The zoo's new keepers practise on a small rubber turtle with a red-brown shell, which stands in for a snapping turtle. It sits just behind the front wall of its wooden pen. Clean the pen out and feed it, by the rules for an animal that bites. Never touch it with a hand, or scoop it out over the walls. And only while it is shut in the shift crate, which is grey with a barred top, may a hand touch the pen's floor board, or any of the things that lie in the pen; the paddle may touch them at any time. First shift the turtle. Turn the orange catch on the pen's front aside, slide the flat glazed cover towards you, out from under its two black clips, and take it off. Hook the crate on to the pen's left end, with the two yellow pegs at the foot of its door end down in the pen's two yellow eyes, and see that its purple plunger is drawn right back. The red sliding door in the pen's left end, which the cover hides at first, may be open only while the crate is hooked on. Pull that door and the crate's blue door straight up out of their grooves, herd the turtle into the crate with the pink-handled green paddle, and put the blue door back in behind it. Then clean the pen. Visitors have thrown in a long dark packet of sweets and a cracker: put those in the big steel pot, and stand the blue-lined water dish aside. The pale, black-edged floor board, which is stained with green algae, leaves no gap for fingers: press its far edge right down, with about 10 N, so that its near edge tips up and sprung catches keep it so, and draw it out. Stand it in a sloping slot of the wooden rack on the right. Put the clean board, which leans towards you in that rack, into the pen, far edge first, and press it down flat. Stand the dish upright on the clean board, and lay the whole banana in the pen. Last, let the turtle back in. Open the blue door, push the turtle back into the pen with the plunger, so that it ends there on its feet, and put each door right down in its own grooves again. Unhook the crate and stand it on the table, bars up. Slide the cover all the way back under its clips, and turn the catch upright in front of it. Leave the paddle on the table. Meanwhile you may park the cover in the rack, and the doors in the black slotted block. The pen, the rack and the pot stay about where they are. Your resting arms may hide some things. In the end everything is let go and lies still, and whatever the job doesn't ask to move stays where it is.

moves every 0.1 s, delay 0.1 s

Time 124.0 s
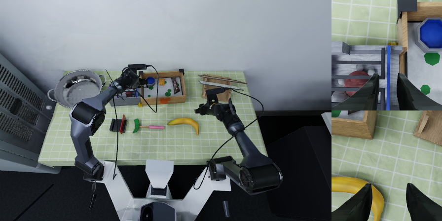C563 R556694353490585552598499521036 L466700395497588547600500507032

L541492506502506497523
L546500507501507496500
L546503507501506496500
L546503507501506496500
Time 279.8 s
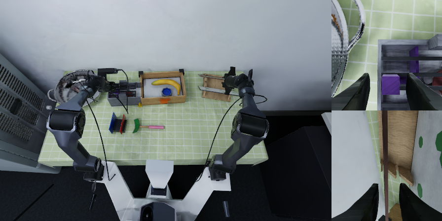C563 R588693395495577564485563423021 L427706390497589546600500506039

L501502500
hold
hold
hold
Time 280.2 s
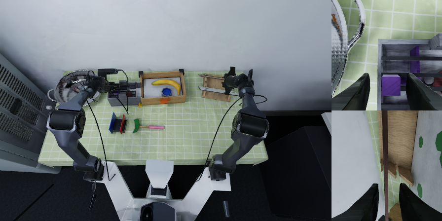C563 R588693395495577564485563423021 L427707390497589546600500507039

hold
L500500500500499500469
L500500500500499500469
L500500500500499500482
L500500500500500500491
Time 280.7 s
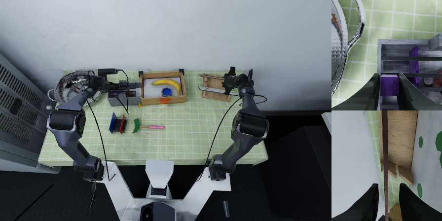C563 R588693395495577564485563423021 L427707390497589546600500507018

L500500500500500499490
L500500500500500500490
L508500500
L516500501
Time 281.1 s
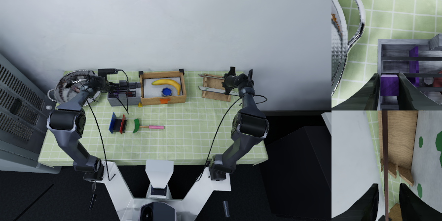C563 R588693395495577564485563423021 L427707390497589546600500507018

L522500502
L525500502
L526500503
L527500503
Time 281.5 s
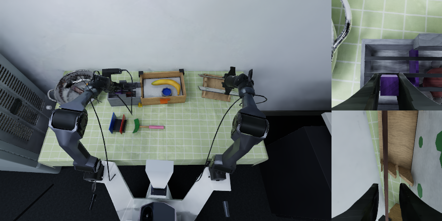C563 R588693395495577564485563423021 L434707391497588547600500507018

L531500503
L534500503
L536500503500500499490
L536500503
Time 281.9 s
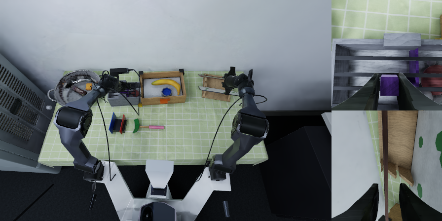C563 R588693395495577564485563423021 L445707391497588547600500507018

L536500503
L538500503
L537500503
L536500503
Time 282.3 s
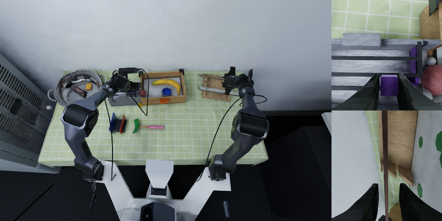C563 R588693395495577564485563423021 L456707392497588547600500507018

L530500502
L525500502
L516500501
L509500501
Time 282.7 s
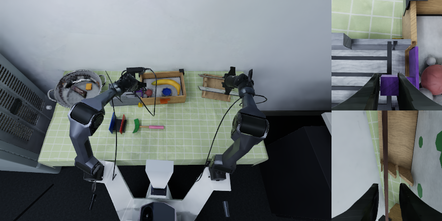C563 R588693395495577564485563423021 L464707393497588547600500507018

L504500501
L503500500
L503500500
L503500500
L502501500
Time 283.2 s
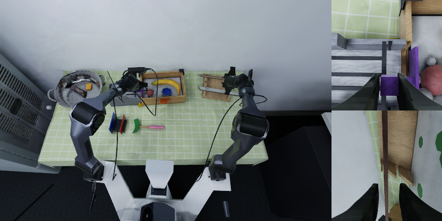C563 R588693395495577564485563423021 L464707393497588547600500507018

hold
L487500499
L473501498
L460501497
L451501496
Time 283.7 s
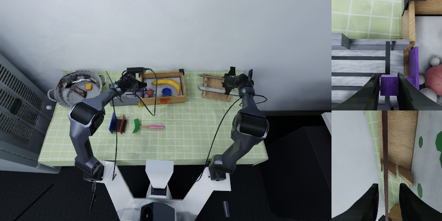C563 R588693395495577564485563423021 L460707393497588547600500507018

L459501497
L459501497
L457500496
L461500497
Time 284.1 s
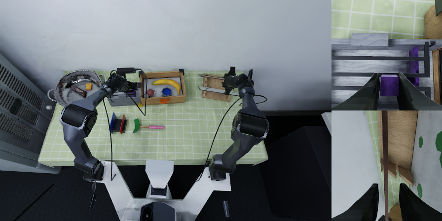C563 R588693395495577564485563423021 L447707392497589546600500507018

L464500497
L468500497
L470500497
L473500497
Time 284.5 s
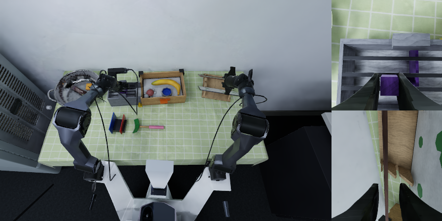C563 R588693395495577564485563423021 L437707391497589546600500507018

L480500498
L484500498
L486500498
L487501498
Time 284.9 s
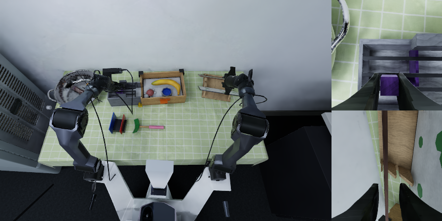C563 R588693395495577564485563423021 L432707391497589546600500507018

L487500498500500500490
L487500498
L487500498
L488501498
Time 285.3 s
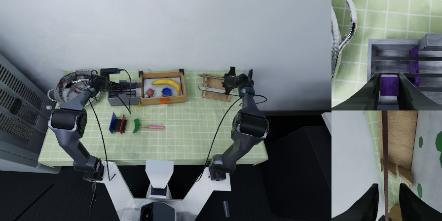C563 R588693395495577564485563423021 L429707391497589546600500507018

L491501498
L493500498
L494500498
L494501498
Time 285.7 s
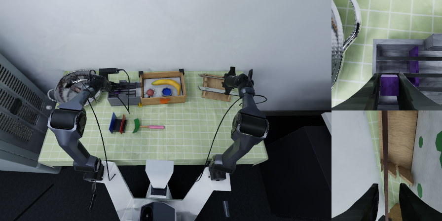C563 R588693395495577564485563423021 L428707391497589546600500507018

L494501498
L496500498
L498500499
hold
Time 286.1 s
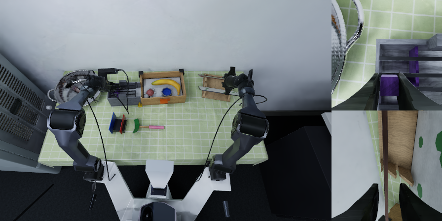C563 R588693395495577564485563423021 L427707391497589546600499507018

hold
hold
L500500499500500500518
L500500499500500500518
L500498500500500500513
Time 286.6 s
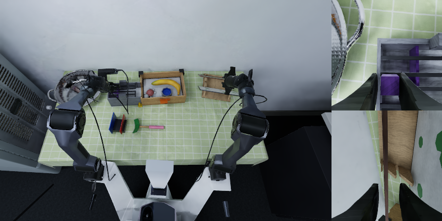C563 R588693395495577564485563423021 L427708390497589545600500507033

L501495502
L501484501
L502473500
L505470493501501500491
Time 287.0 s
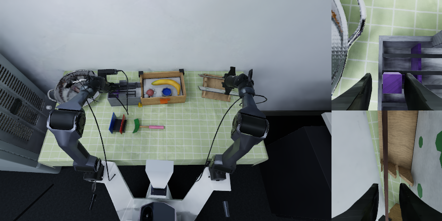C563 R588693395495577564485563423021 L427706390497589545600500507034

L509471486502502500491
L514481474501503500494
L519490465500504500500
L517496470499504500500
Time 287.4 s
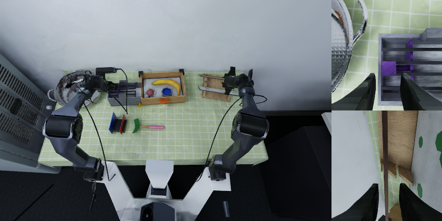C563 R588693395495577564485563423021 L429700383498589546600499505026

L516499469500504500500
L516500466500504500500
L519502462501505501500
L520504463502505501500
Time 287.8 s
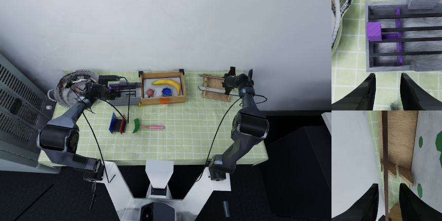C563 R588693395495577564485563423021 L434702371500590544600499501026

L520506464502505500500
L519508465502505500500
L513503478503503500500
L513505478503503500500
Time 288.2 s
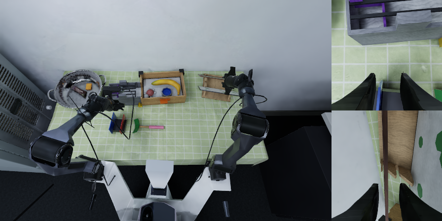C563 R588693395495577564485563423021 L439705358502590543600500496026

L514506478503504500500
L515508476502504500500
L513507479502503500500
L509502488502502500500
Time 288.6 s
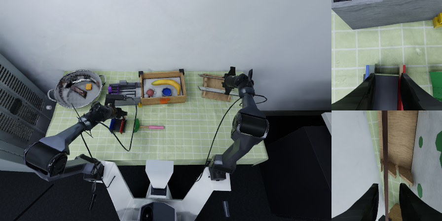C563 R588693395495577564485563423021 L443709350503590544600500493026

L508500491503502500500
L507500492503502499500
L507501491502502499500
L507501493
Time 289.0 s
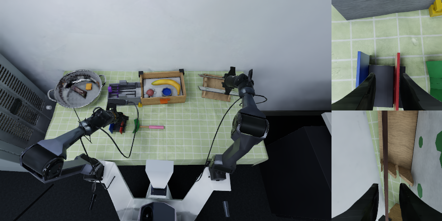C563 R588693395495577564485563423021 L444711346504590544600500492026

L507500494
L506499495502502500500
L506499495502502500500
L506499495502502500500
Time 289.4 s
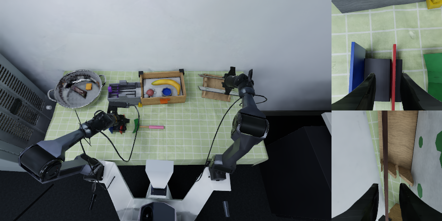C563 R588693395495577564485563423021 L445712344504590544600500491026

L505498497502502500500
L504497499
L503496501
L503496501
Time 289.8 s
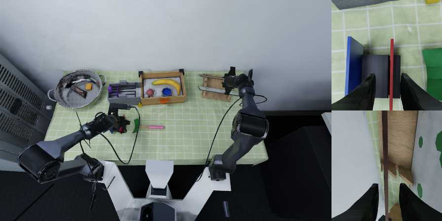C563 R588693395495577564485563423021 L446713343504590544600500490026

L503496501
L503496501
L502497502
L501498501
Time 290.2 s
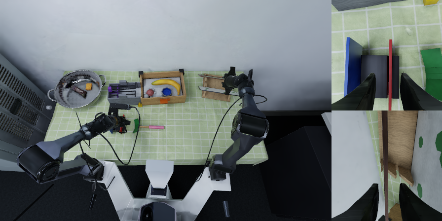C563 R588693395495577564485563423021 L446712343504589545599500490026

hold
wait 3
L500507502
L501514502
L501517502
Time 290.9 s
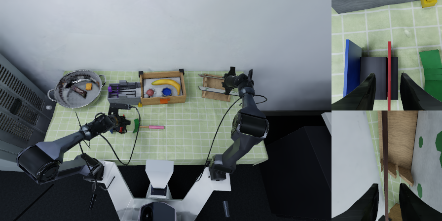C563 R588693395495577564485563423021 L447713344505588546599500489026

L500519501
L499517500
L499516500
L499514499
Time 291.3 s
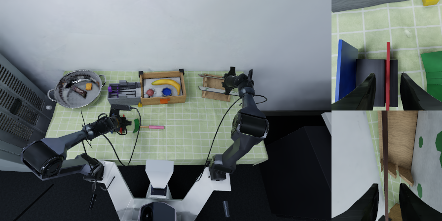C563 R588693395495577564485563423021 L447717344506588547599499489026

L498513499
L498513498
L498514498
L498511498
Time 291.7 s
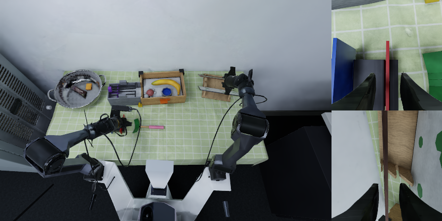C563 R588693395495577564485563423021 L447719344506588547599499489026

L498508498
L498506498
L498506497
L498506497
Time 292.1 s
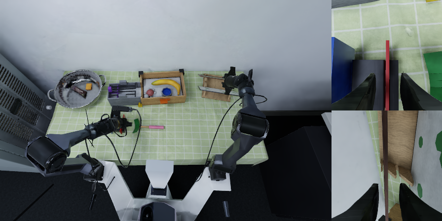C563 R588693395495577564485563423021 L447720345506588547599499489026

L498506497
L498505498
L499503499
hold
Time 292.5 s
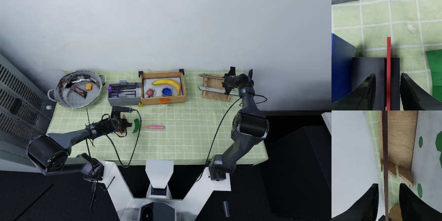C563 R588693395495577564485563423021 L447721344505589546599500489026

hold
hold
hold
L500500500500500500474
L499500500500500500474
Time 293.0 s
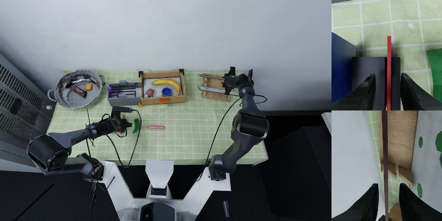C563 R588693395495577564485563423021 L447721344505589546599500489012

L500500500500500500488
hold
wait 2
L499485500
L499470500
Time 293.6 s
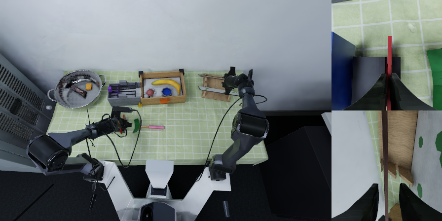C563 R588693395495577564485563423021 L447721344505589545599500489003

L501455501
L502446502
L510448510500496499497
L518453517500493499497
